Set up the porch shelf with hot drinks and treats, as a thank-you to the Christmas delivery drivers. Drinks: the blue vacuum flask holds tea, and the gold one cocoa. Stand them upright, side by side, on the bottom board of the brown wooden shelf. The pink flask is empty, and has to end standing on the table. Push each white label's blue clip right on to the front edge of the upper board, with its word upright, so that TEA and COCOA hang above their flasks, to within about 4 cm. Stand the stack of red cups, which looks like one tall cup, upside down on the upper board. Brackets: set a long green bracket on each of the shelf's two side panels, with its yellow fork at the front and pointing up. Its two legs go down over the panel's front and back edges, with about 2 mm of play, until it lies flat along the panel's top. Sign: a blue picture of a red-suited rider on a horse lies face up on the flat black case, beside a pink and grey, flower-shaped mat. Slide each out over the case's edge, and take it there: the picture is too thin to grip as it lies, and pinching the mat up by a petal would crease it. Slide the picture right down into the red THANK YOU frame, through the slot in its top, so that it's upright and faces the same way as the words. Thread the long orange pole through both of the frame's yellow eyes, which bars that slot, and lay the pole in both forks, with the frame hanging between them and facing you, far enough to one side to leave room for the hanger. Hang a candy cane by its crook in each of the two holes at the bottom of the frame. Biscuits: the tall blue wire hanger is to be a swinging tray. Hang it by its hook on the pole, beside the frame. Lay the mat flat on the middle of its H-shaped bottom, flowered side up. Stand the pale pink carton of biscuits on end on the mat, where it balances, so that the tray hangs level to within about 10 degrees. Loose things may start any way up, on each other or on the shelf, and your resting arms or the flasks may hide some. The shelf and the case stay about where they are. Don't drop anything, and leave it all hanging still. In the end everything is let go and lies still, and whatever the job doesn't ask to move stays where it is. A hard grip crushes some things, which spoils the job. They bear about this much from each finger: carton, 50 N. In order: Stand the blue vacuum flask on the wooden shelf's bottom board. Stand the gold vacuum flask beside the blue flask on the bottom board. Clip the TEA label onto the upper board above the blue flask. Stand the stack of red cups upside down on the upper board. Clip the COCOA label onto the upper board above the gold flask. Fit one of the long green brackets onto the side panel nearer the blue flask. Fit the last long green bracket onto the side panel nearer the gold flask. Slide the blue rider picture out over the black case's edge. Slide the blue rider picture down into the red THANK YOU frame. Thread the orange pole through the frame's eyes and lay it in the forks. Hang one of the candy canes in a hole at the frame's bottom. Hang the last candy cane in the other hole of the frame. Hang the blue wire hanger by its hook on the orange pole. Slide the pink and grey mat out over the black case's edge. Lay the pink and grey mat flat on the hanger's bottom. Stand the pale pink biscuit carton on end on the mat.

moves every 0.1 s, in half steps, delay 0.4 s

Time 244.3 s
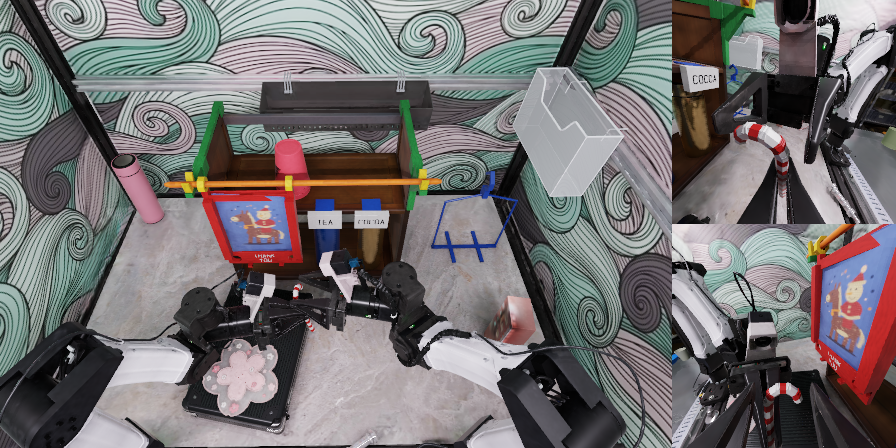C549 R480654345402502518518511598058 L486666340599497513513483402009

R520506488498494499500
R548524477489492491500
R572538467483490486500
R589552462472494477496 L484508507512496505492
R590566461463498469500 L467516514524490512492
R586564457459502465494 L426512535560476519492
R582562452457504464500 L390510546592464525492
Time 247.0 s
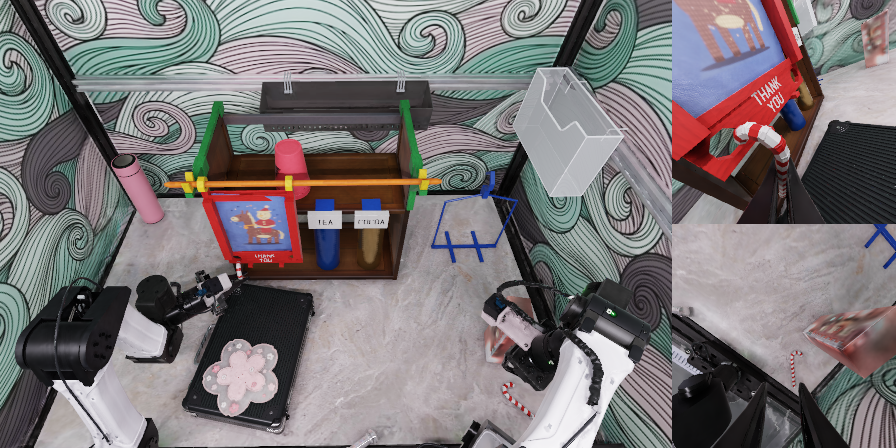C549 R581674318488597522577495564034 L448684372582505557547550427009

R503516469483494504500
R489512475487496510500
R482510477489498509500
R480508478491498511500
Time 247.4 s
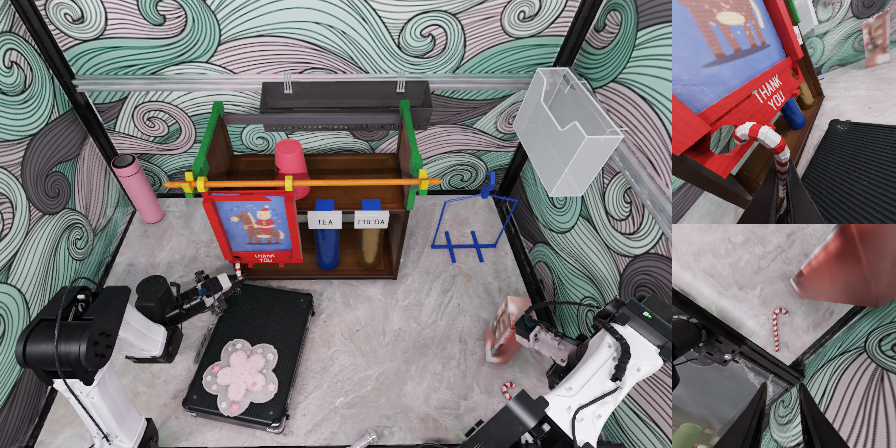C549 R599680311504600506574493567034 L447684372582505557548549427009

R478508479491498511500
R478508479491500511500
R477506481491500511500
R482504485492500509500
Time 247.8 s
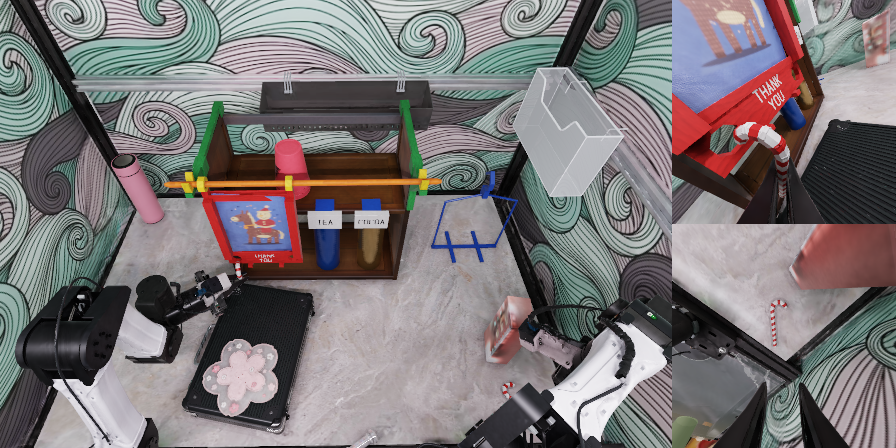C549 R602681310506600504572493569034 L447684372582506557548549427009

R488502490495500506500
R492500494
R497500497
hold
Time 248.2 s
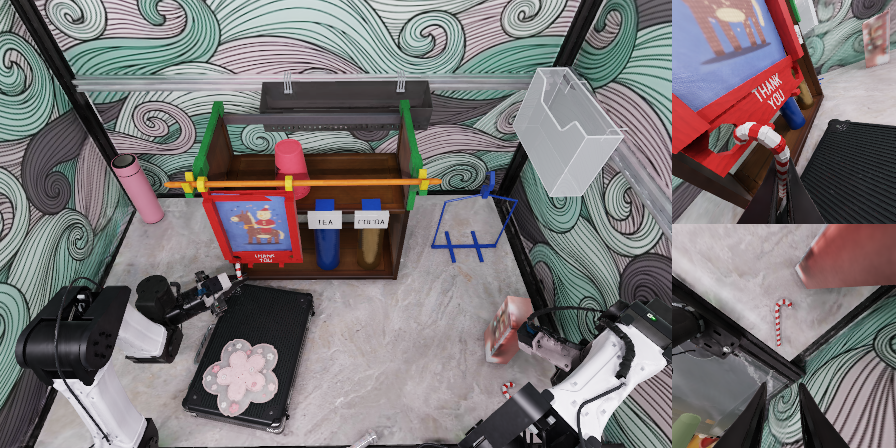C549 R600681309503600502572496569034 L447685372582506557548548427009

hold
hold
hold
L502500501
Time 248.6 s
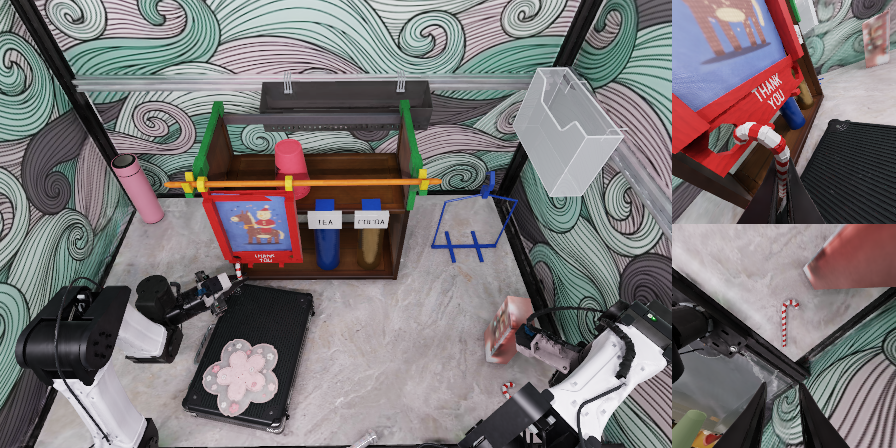C549 R599682308501600500572499569034 L447685372582506557548548427009

L500498503502498501492
L498496509506498502492
L498494512507496504492
L497492516509496502492
L496492520510496503492
L496492523510498503492
L496496523509498502492
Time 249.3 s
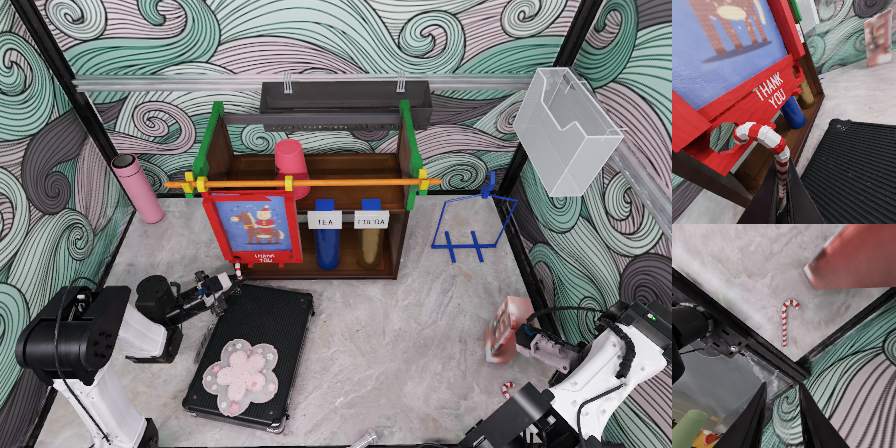C549 R599682308501600500572500569034 L447685373581506558548548427009

L496502523
L496504520503500503492
L496504520502500501492
L497504519
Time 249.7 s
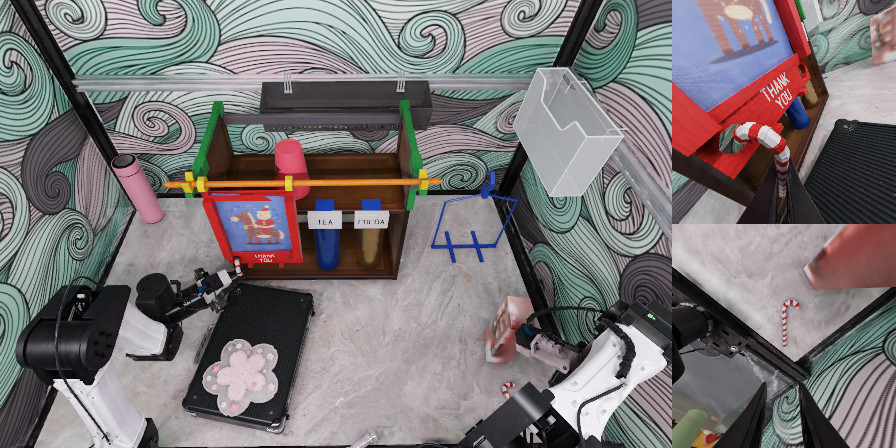C549 R599682308501600500572500569034 L447684375580505559549550429009

L498510514497502500492
L499512510
L500508506
L502506504
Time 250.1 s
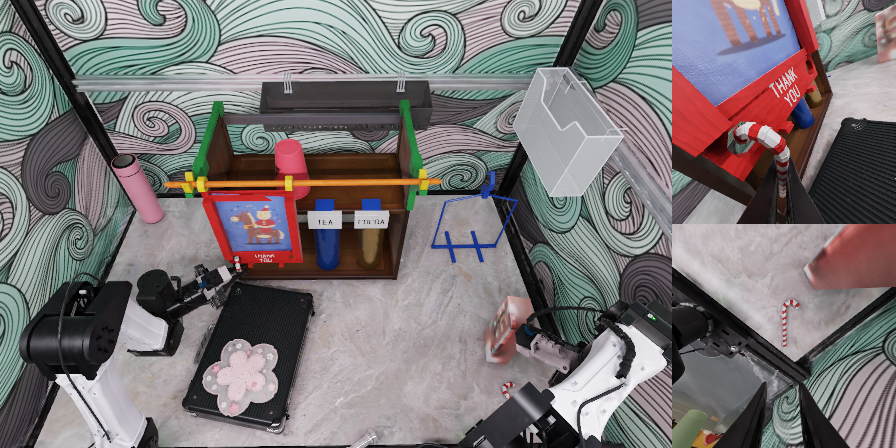C549 R599682308501600500572500569034 L446684377580505560550550430009

L503506503
L503506503
L503504503
L503504500
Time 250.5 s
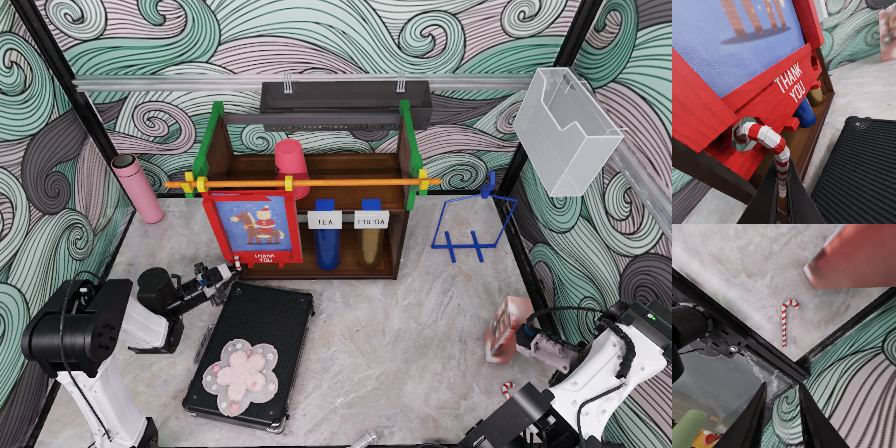C549 R599682308501600500572499569034 L446684378580505560550550429009

hold
hold
hold
hold
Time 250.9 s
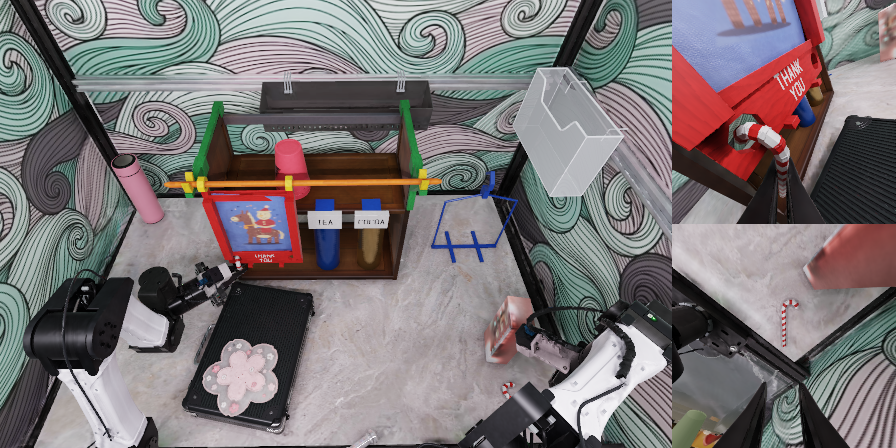C549 R599682308501600500572499569034 L446685379580506560550549429009

L500502500497500500492
L501504498494500500492
L503508497488500498492
L502508494484500497492
L502506494487500497492
L504506493484500497492
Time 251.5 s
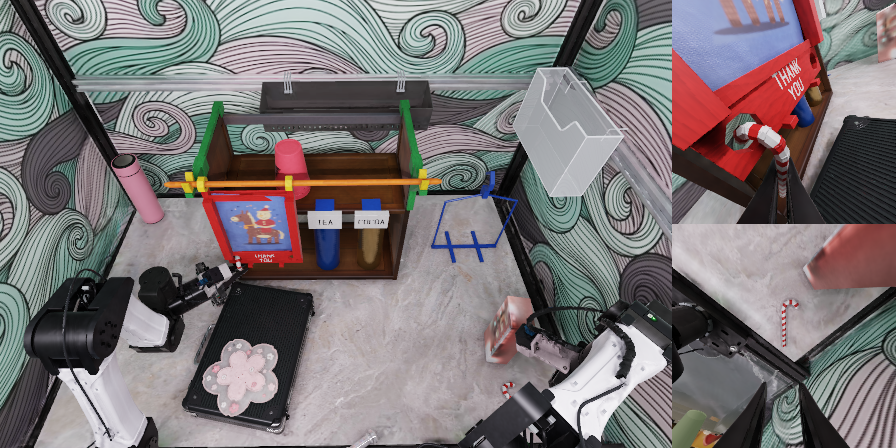C549 R599682308501600500572499569034 L446685379580506559549549428009

L504506493485500496492
L504506493487500497492
L502506494488500498492
L502506494490500497492
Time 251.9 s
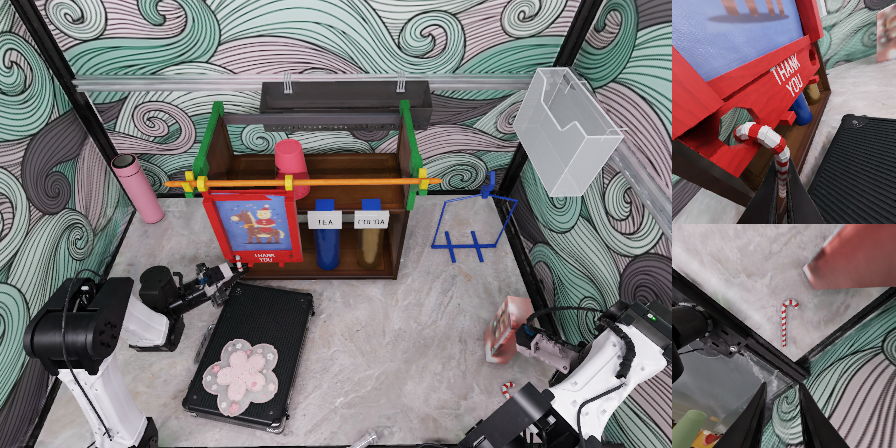C549 R599682308501600500572499569034 L446686379580508559549546426009

L502506494490500497518
L502506494491500498518
L502504494493500499515
L501496496
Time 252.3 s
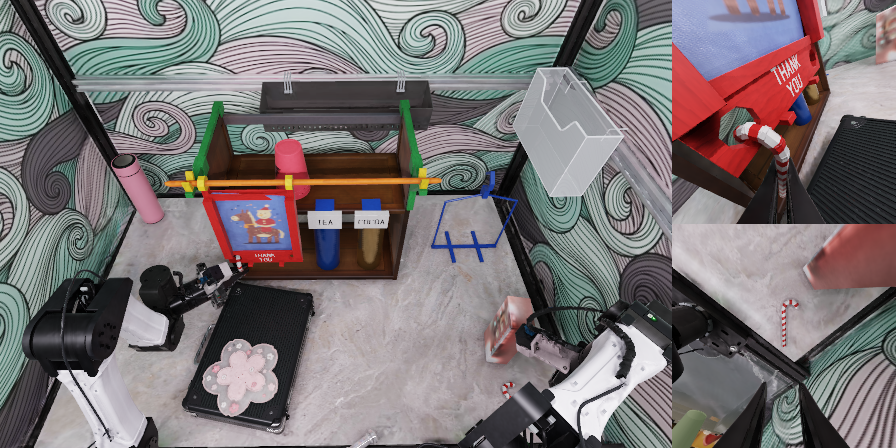C549 R599682308501600500572499569034 L446687379581509559549544425009

L500490497
L500490500507500501500
L500492500506500500500
L499492502506500500500
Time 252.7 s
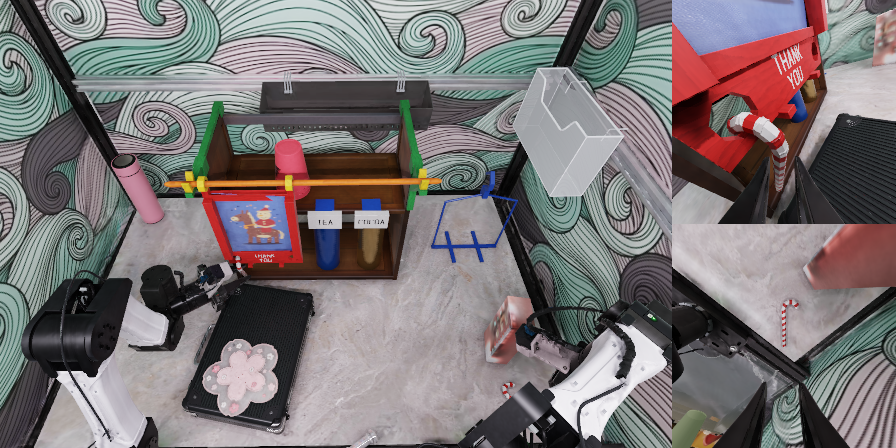C549 R599682308501600500572499569034 L446689378581512558550539422026

L499494502
L500496500
hold
hold
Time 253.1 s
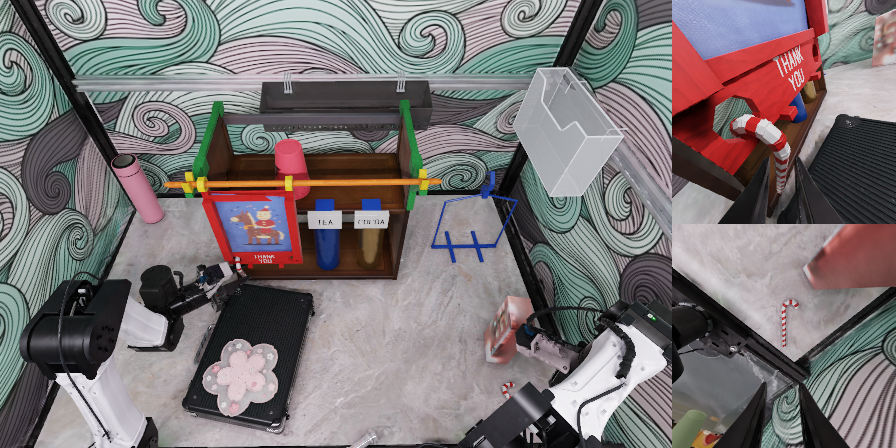C549 R599682308501600500572499569034 L446688378581511558550539423026

hold
hold
hold
hold
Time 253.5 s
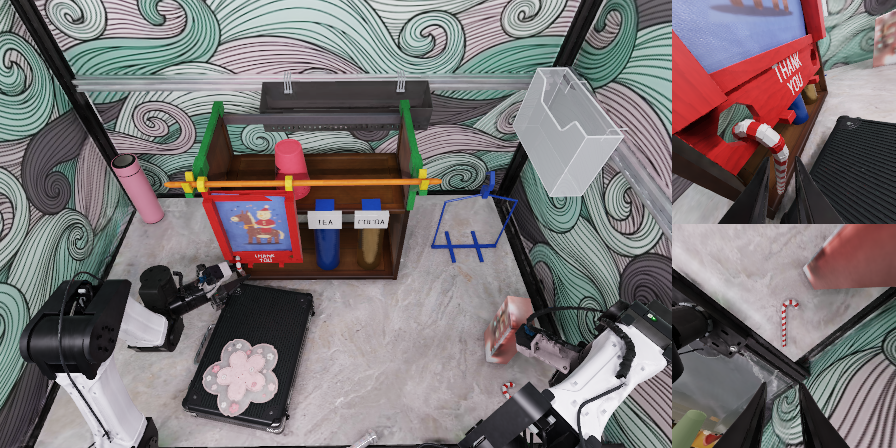C549 R599682308501600500572499569034 L446687378581510558550541424026

hold
R506510505501494498500 L498502499
R511520509504488495500 L497502497
R520544514505478491500 L491502492
R524566518507468488500 L486500488
R520580514505472491500 L480498486
R517582511505480491500 L478492486
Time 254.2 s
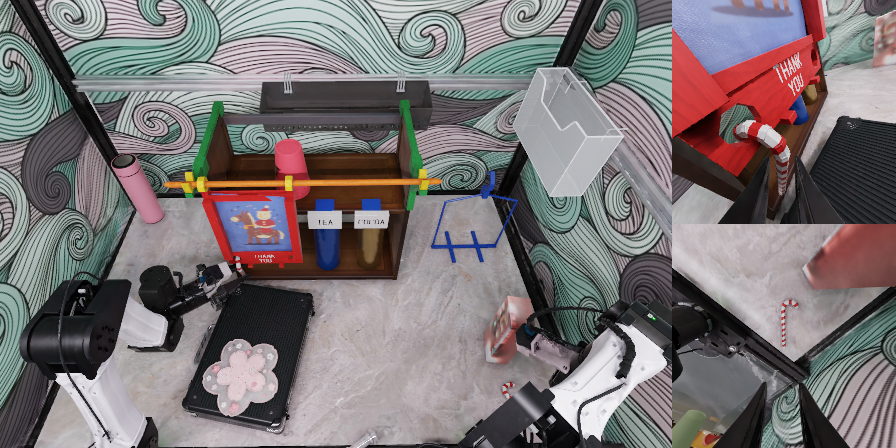C549 R599682308502600500572498570034 L446687378581510558550541424026

R514580509504490493500 L476488482
R510580506504498495500 L476488479503504503500
R509576505503504497500 L472492474503504503500
R506572502503508497500 L470496470500506503500
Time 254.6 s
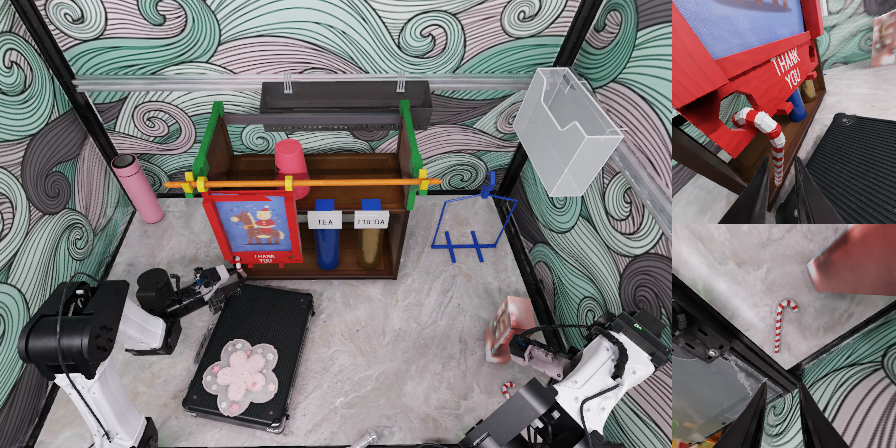C549 R601691309504600502563496577034 L444688376581511558550539423026

R502564501501512498500 L469498471
R500560500503516500500 L468496473500504503500
R498554499502518501500 L476496479
R497552497502518501500 L481498482502502501500
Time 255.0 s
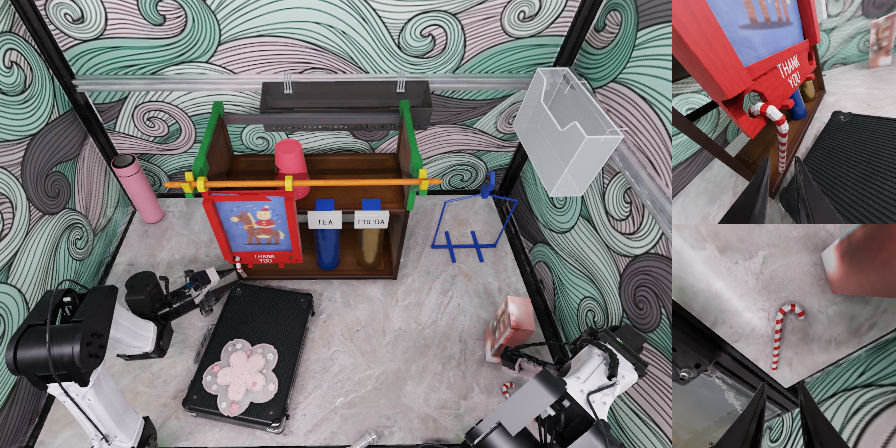C549 R601704309504600502562496578034 L440687373580510559551540423026

R494546498500514503500 L492500488
R491542495500512503500 L496500492
R491532495499508502500 L498498496
R491524495499506502500 L497496497
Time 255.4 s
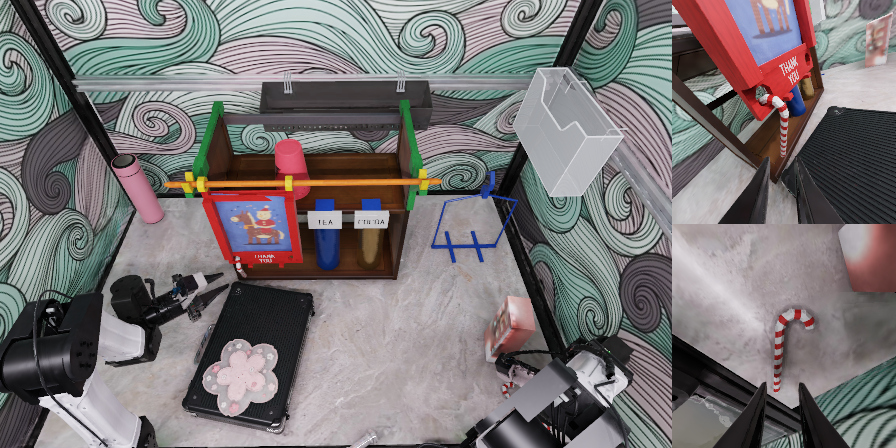C549 R601713309503600501566497575034 L435686370580510559551540424026

R493516496 L497496497
R493512496 L497496497
R491510495 L497498497
R490508494
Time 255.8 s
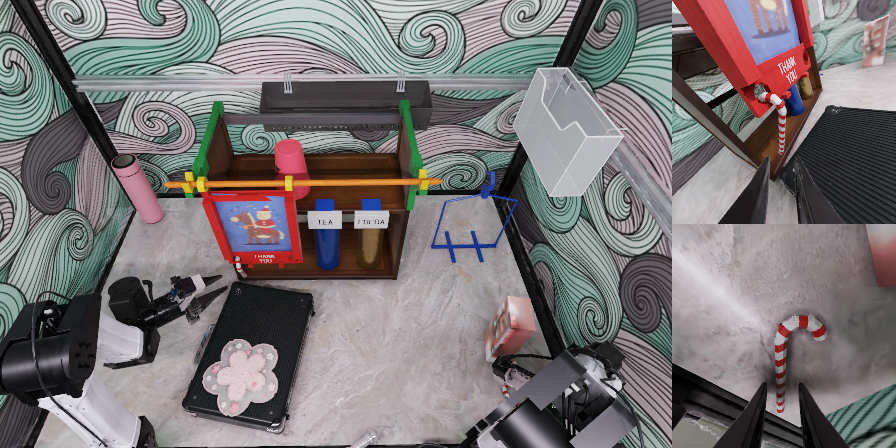C549 R600718308502600500570499572034 L435686369581511558550539423026

R488508493
R488508493
R490508494
R490506494
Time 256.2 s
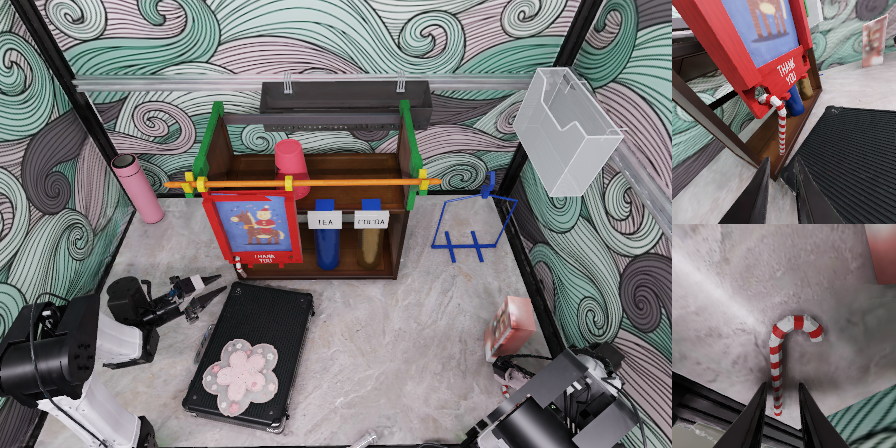C549 R601719309503600501570498571034 L434686369581510558550541423026

R490506494
R490506494
R490508494
R490508494
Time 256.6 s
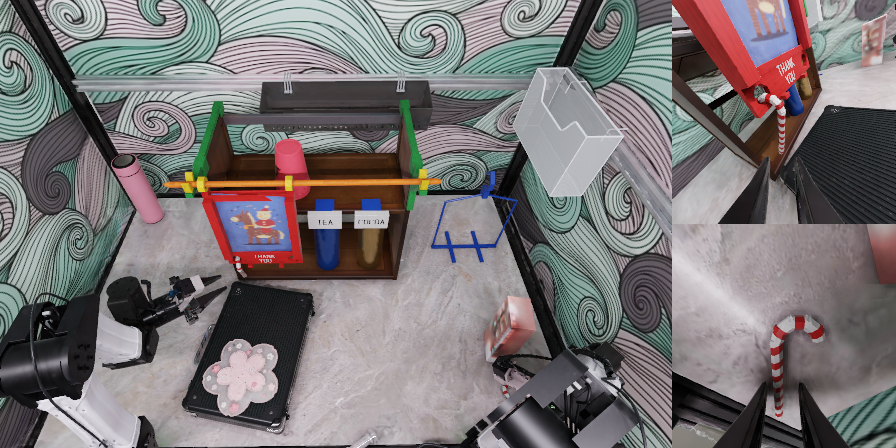C549 R600719308503600500571498571034 L434686369581510558550541423026

R490508494
R490506494499502504466
R490506494499502504466
R496506499502502501486
R499506502503500500493
R499506502503500500493
R499506502503500500493
R499506502
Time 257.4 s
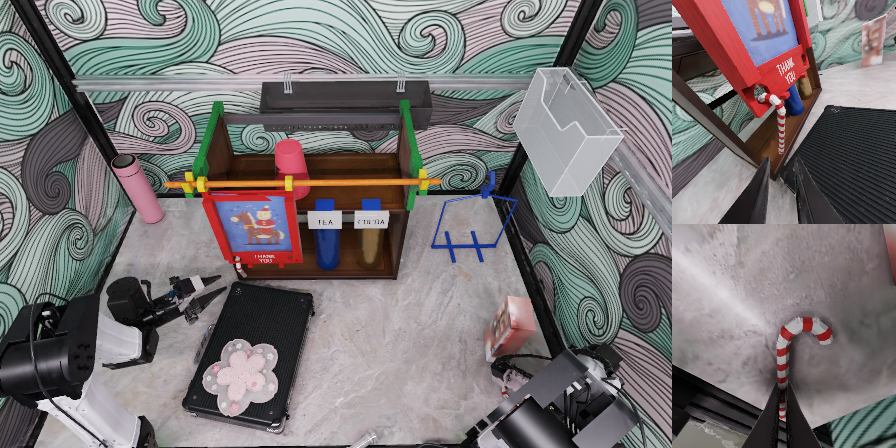C549 R599719307500600499571501570008 L434686369581510558550540423026

R499506502
R499506502
R499506502
R499506502
R499506502
R499506502
R499506502
R499506502
R499506502
R499506502
R499506502
R499506502
R497504500
R497500500502498501493
R496492499502494501493
R494484500500492503493
R497476500502490501493
R497466500502488501493
R497458500502486501493
R499452502500484503493
R497448500500484503493
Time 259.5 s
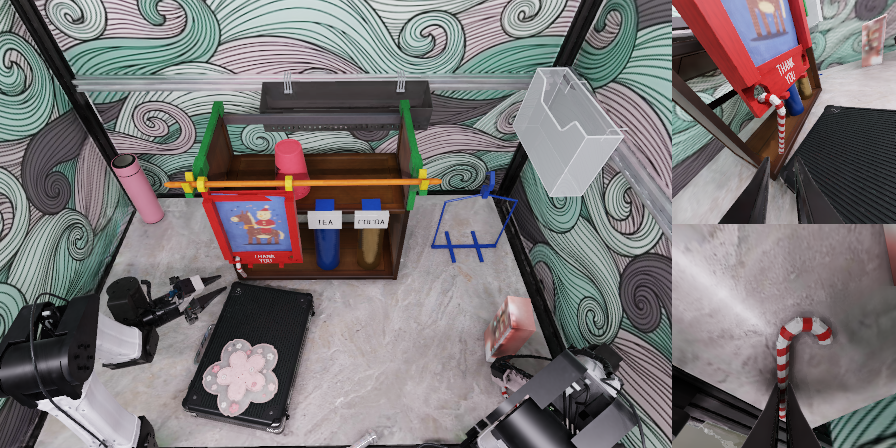C549 R599719307501600499571500571008 L434686369581510558550540423026

R493448499499482504493
R490446497499484504493
R488446495498484506493
R482442493498488506493
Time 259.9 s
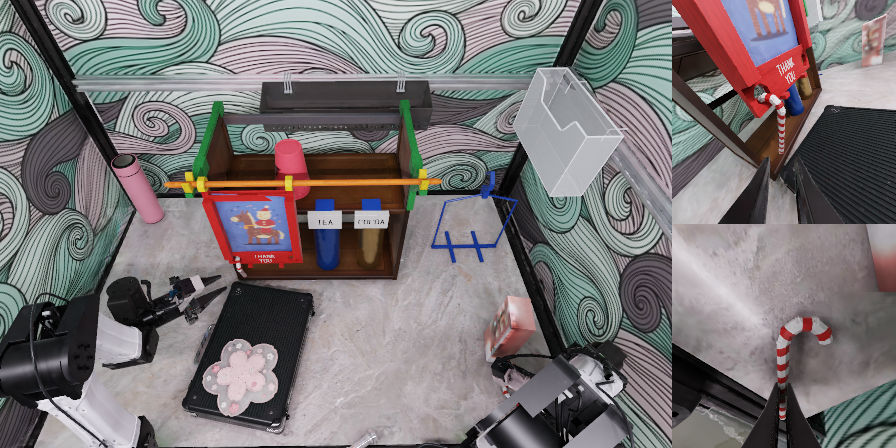C549 R599715307501600499567500574008 L434686369581510558550540423026

R481440492496490507493
R474434491496492507493
R470430493498490509493
R462426499504484511493
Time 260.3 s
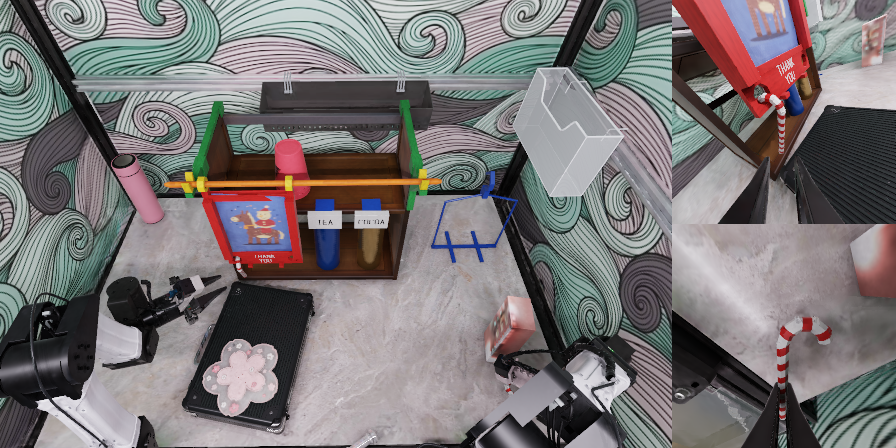C549 R599709307500600499563501577008 L434686369581510558550540423026

R458422506510478513493
R441424524521472515493
R425426536531468519493
R397430557542466522493
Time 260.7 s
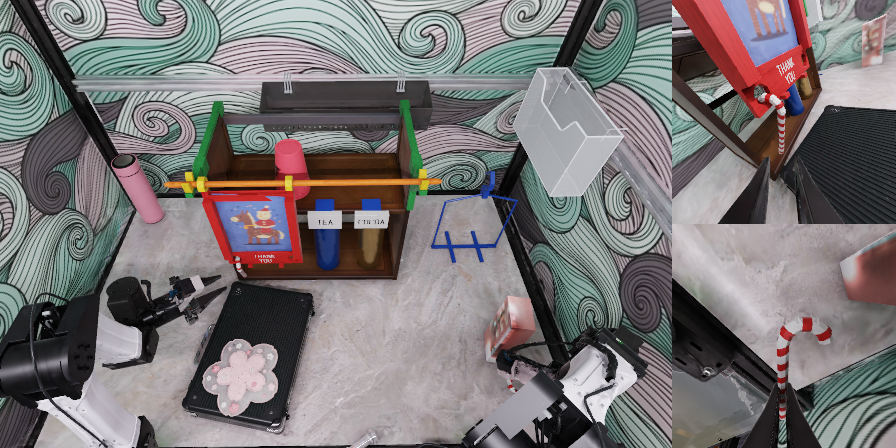C549 R597701307499600498561502579008 L434686369581510558550541423026

R381432573548466524493
R363438591554464529493
R354442599557468535493
R345448607561468543493
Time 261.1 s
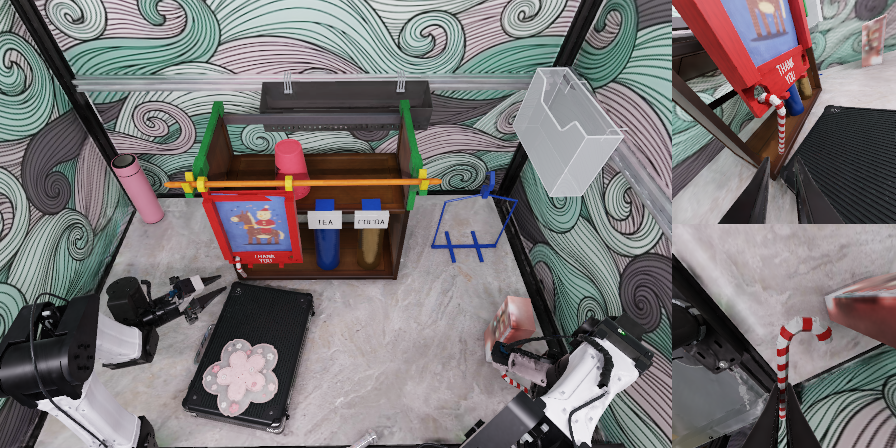C549 R591691310495600507551496586008 L434686369581510558550541423026

R339454613561468549493
R335458612560466556493
R336452618563464558493
R339448610561464561493
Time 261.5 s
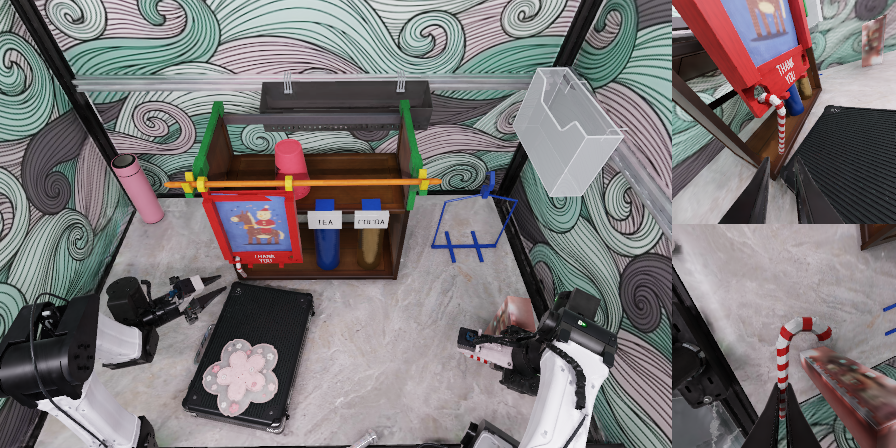C549 R571684323481594528530478593008 L434686369581510558550541423026

R340444606559464560493
R348440594555466559493
R354438586553468555493
R363430579553472552493
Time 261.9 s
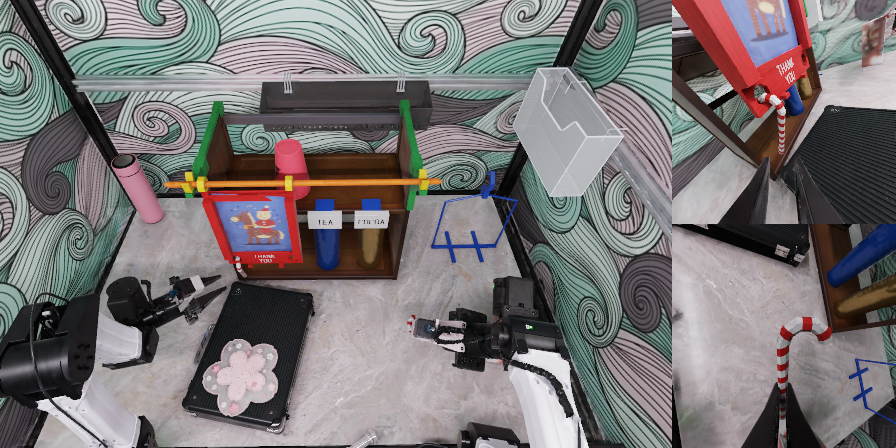C549 R545684336452578541516462591008 L434686369581510558550541423026

R367418574556474552493
R370422568550478550493
R372428562545480549493
R378442552536482544493
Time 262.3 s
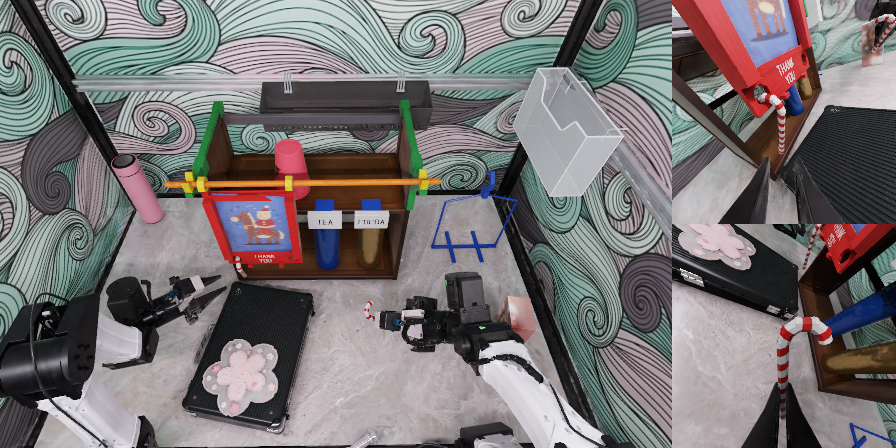C549 R522685347429557540510452587008 L434686369581510558550541423026

R387450544530484539493
R404452540526488535493
R414450543524492531493
R431450539521496528493
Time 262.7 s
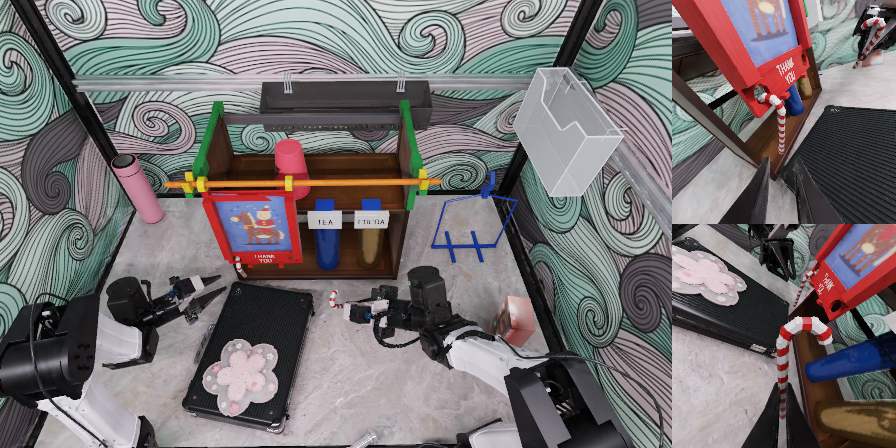C549 R503686354415539536509443582008 L434686369581510558550541423026

R442456535518496525493
R455458532516498521493
R459460531515498520493
R461458527515498520493
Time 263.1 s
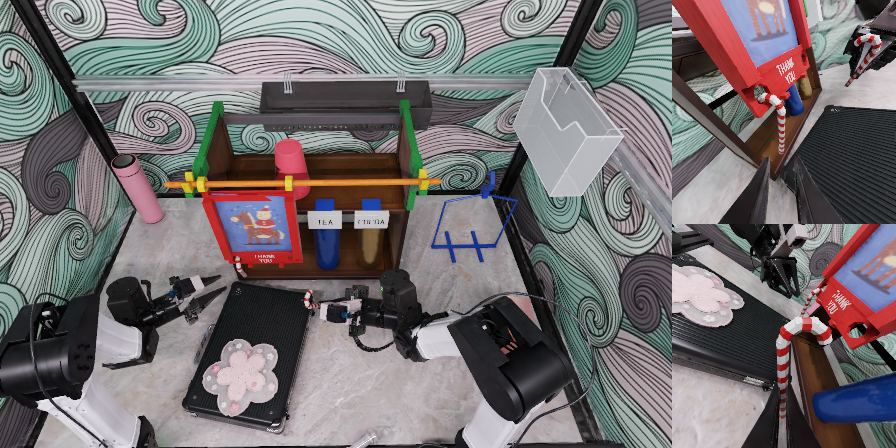C549 R489690357409529530509443582008 L434686369581510558550541423026

R463460526515498520493
R465464526512496520493
R465464526512496520493
R464464524509494521493
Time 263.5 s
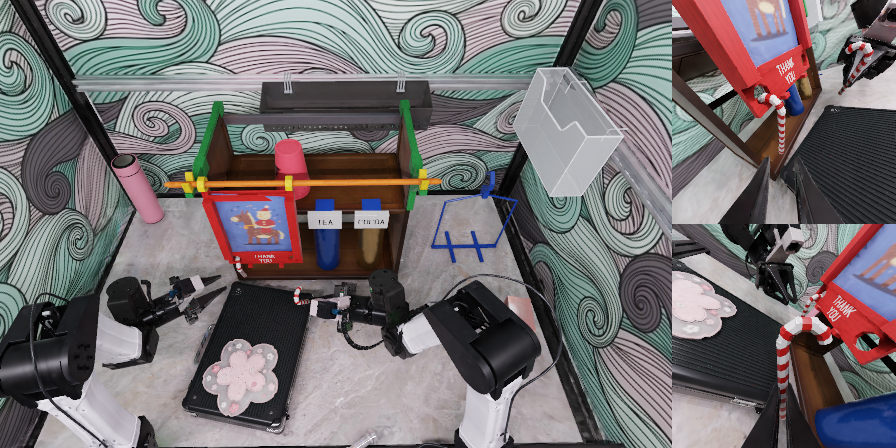C549 R483690360407523529511443582008 L434686369581510558550541423026

R464464522508492522493
R465464520506490521493
R467466517506490521493
R472466515505488519493
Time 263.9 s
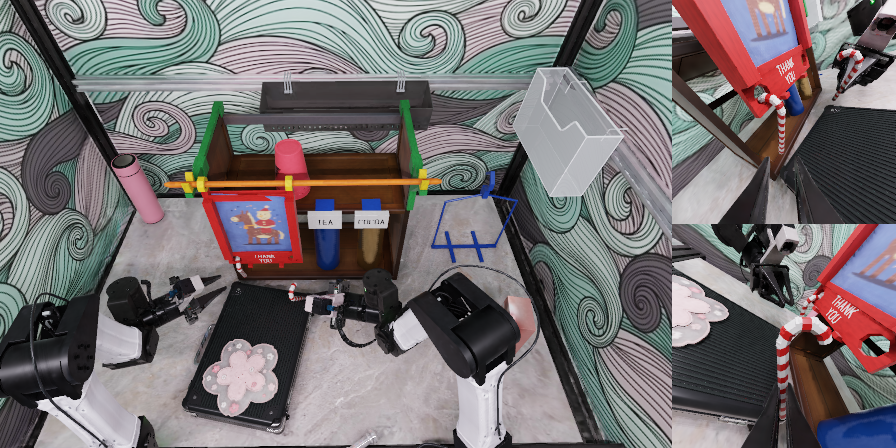C549 R479691362406519528514444582008 L434686369581510558550541423026

R476468516503488521493
R479468519503488518493
R486470522503488515493
R491468526505490512493
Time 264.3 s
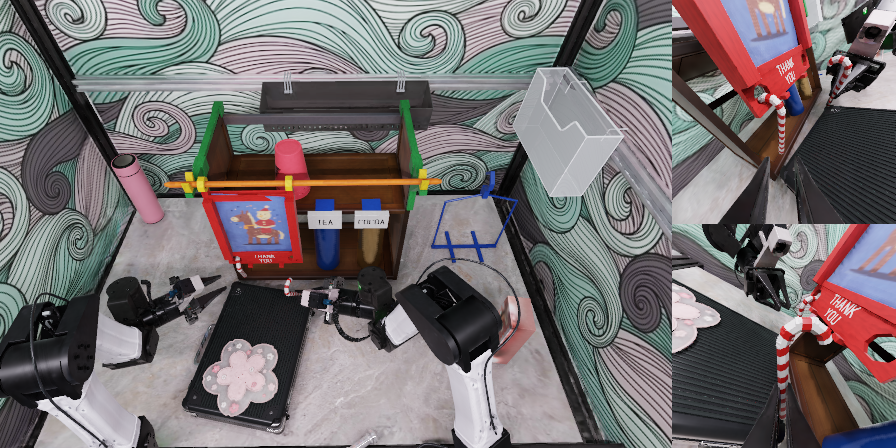C549 R475692365404514526515447584008 L434686369581510558550541423026

R499468533508494509493
R500472531509496508493
R501476527508498506493
R497482519506498505493
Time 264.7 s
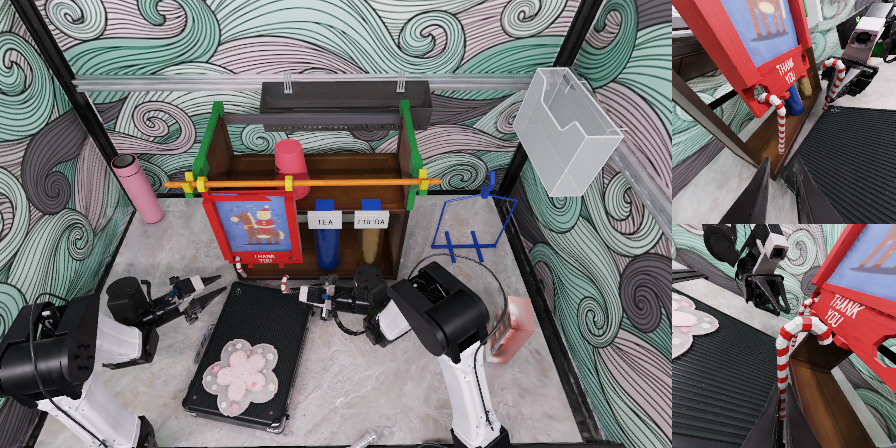C549 R473692367403510521513451586008 L434686369581510558550541423026

R497486513505498504493
R495486512505498504493
R495484512505498504493
R495484512505498504493
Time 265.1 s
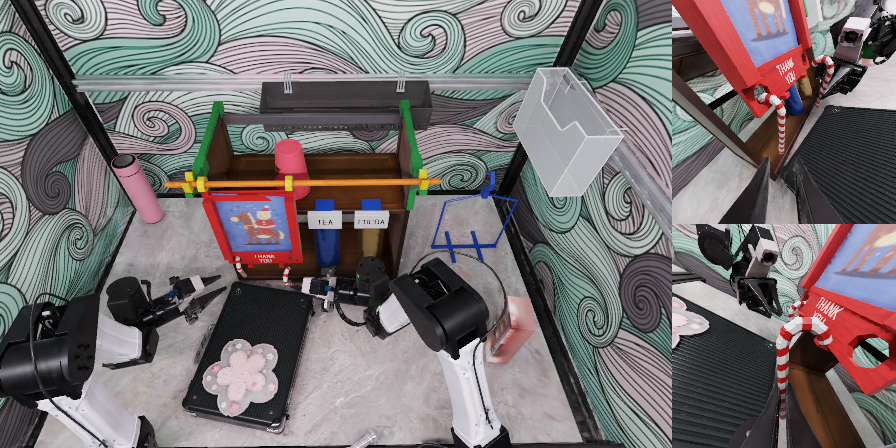C549 R473690370402507520514450585008 L434686369581510558550541423026

R497484510505498504493
R498486509
R499492504
R500496503
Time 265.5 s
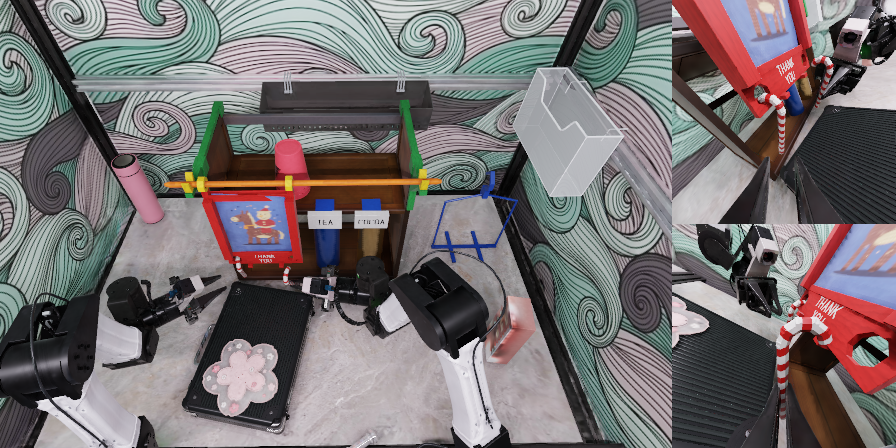C549 R473690371402507519513450585008 L434686369581510558550541423026

hold
hold
hold
hold
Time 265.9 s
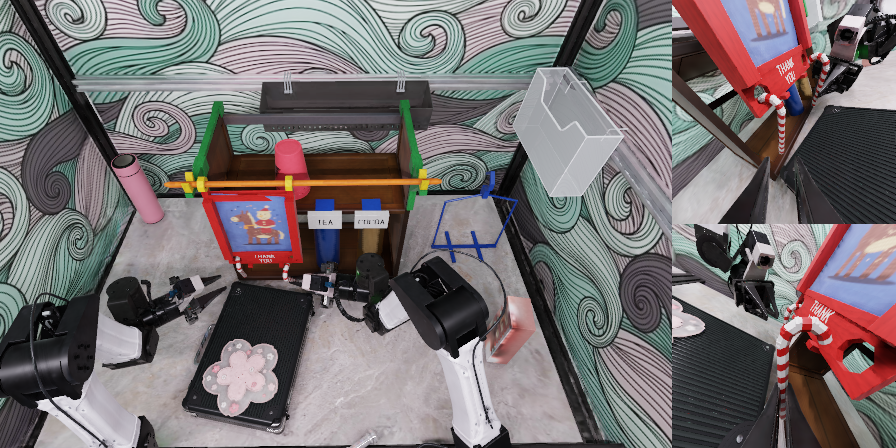C549 R473688372402506519513449585008 L434686369581510558550541423026

R500496503503502503493
R502496504
R506492508506504502493
R508490512507506501493
R510488516507508501493
R510488519508508499493
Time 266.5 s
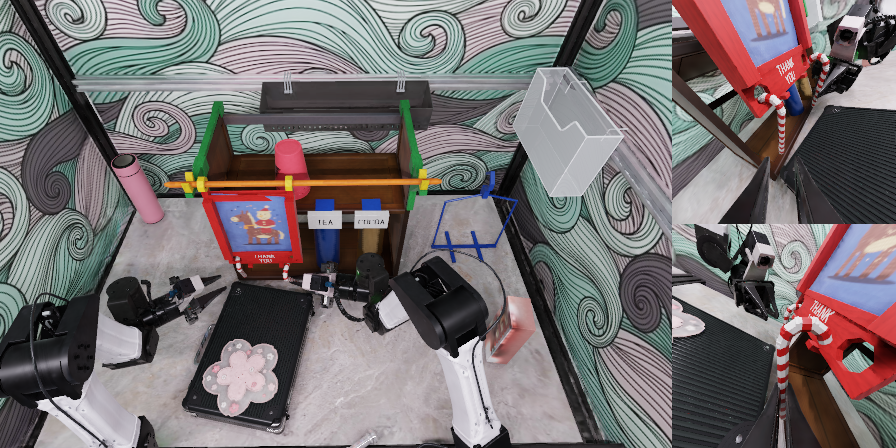C549 R473688372402506519513449585008 L434686369581510558550541423026

R509488521510506501493
R508488522508506499493
R506494521506504500493
R505500519
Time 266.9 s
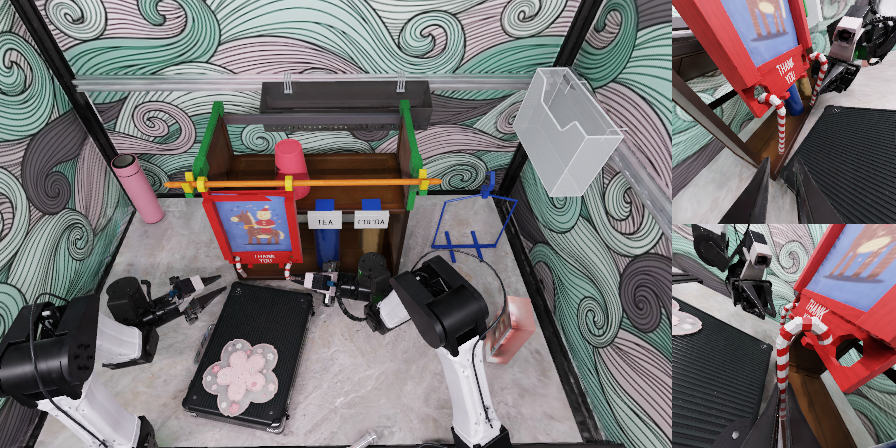C549 R474688373402505520515448584008 L434686369581510558550541423026

R503508518498502499493
R504514517496502499493
R502516510494502498493
R502514507493500499493
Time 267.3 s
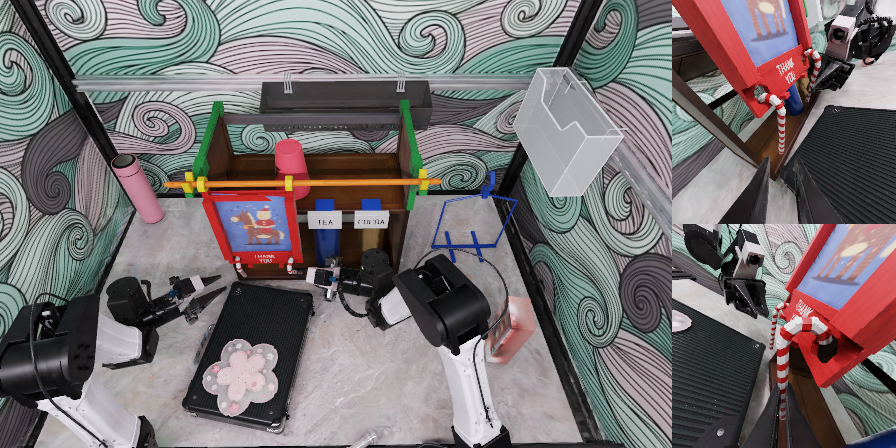C549 R475686376403503522517446582008 L434686369581510558550541423026

R500508503
R500506503
R500506500
R500504500
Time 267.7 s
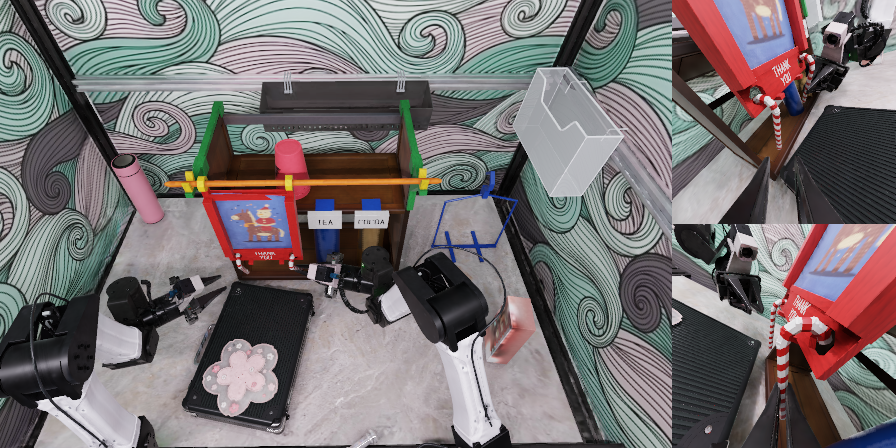C549 R476687379403503523518446582008 L434686369581510558550541423026

R500504500
R500504500
R500504500
R500504500
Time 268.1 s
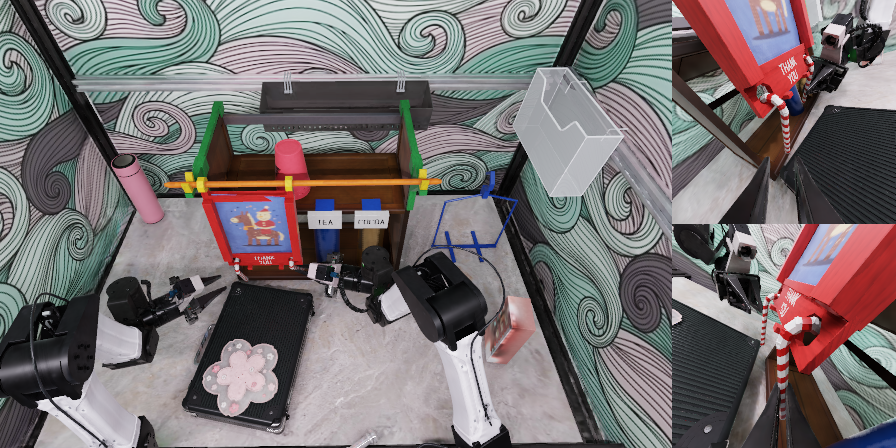C549 R476687379403503523518447583008 L434686369581510558550541423026

R500504500
hold
hold
hold
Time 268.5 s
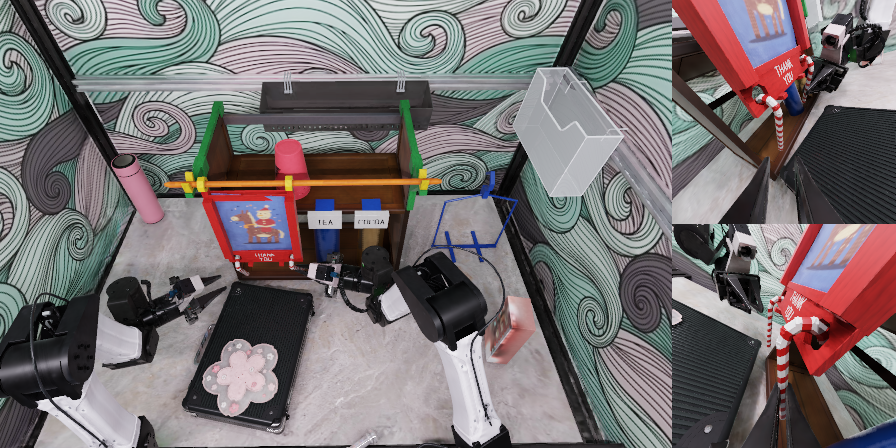C549 R476687379403503523518447583008 L434686369581510558550541423026

hold
hold
hold
hold
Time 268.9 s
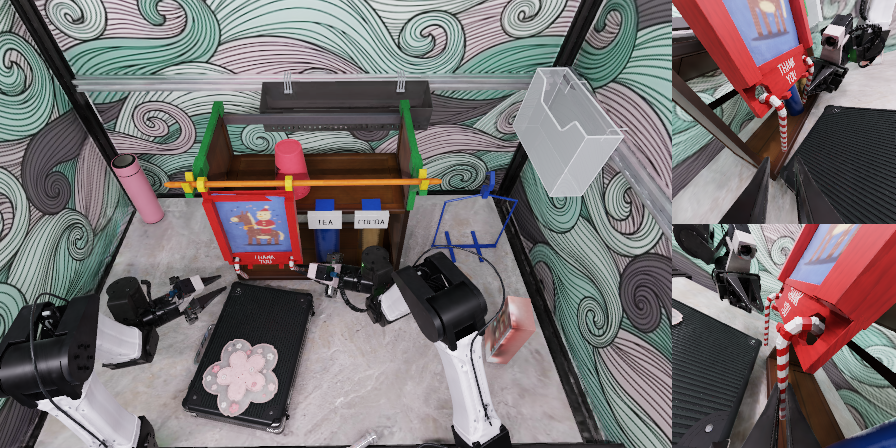C549 R476688379403504523518448583008 L434686369581510558550541423026

hold
hold
hold
hold
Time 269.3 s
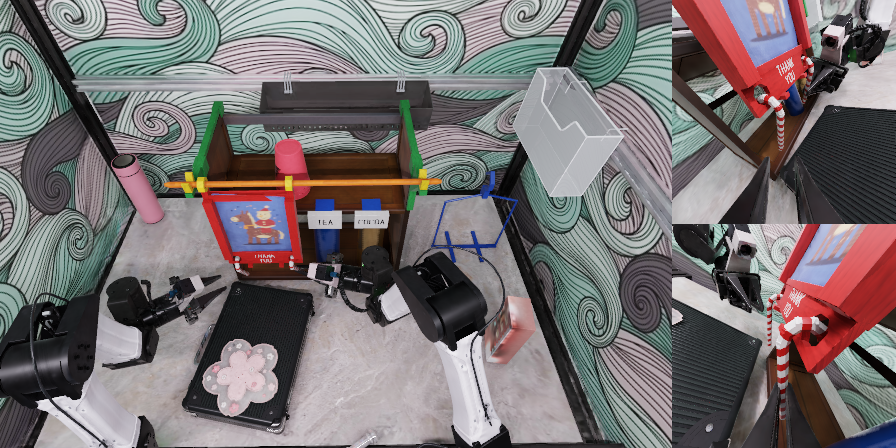C549 R476688379403504523518448583008 L434686369581510558550541423026

hold
hold
hold
hold
